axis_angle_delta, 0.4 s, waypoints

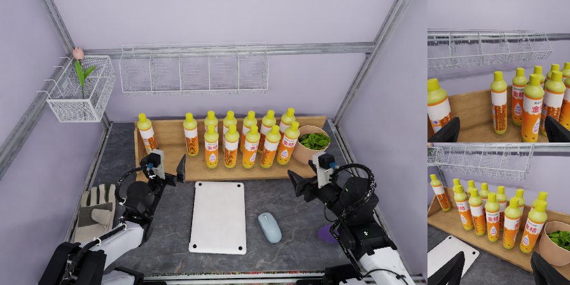R 288 -211 276, 89 43 -18, 43 -90 0, 76. L 361 192 256, 94 -30 13, -30 -95 -1, 93. Camera -118 55 898, 64 -1 -77, -1 -100 0

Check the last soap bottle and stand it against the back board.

right rotation: 0.05 -0.63 0.78 0.2; gripper: 7.6
left position: -1.7 0.7 -3.3; rotation: 0.26 0.97 0.02 7.6; gripper: 9.3
